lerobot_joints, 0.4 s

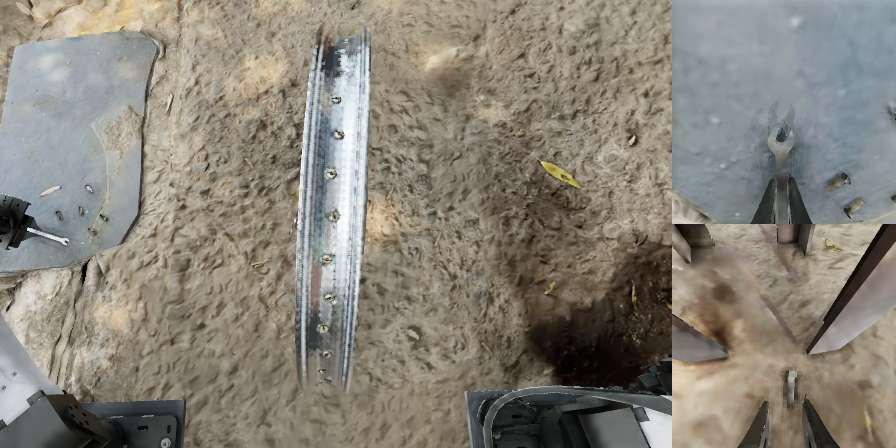R joints -76 137 25 39 49 62, -63 -568 27, -68 -38 -63, -54 83 9, 22. L joints 41 180 135 -43 8 -30, 401 627 -94, 11 -7 -99, 93 -33 13, 7. Camera 60 -1 870, 33 -2 -94, -3 -100 1
{"right_j1.pos": -75.6, "right_j2.pos": 137.2, "right_j3.pos": 25.1, "right_j4.pos": 38.7, "right_j5.pos": 49.1, "right_j6.pos": 61.5, "right_grip.pos": 24, "left_j1.pos": 40.7, "left_j2.pos": 179.7, "left_j3.pos": 134.9, "left_j4.pos": -43.4, "left_j5.pos": 7.8, "left_j6.pos": -29.7, "left_grip.pos": 7}

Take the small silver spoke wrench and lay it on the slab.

{"right_j1.pos": -78.2, "right_j2.pos": 142.3, "right_j3.pos": 25.1, "right_j4.pos": 47.2, "right_j5.pos": 49.3, "right_j6.pos": 53.8, "right_grip.pos": 25, "left_j1.pos": 40.7, "left_j2.pos": 179.7, "left_j3.pos": 134.9, "left_j4.pos": -43.4, "left_j5.pos": 7.8, "left_j6.pos": -29.7, "left_grip.pos": 0}
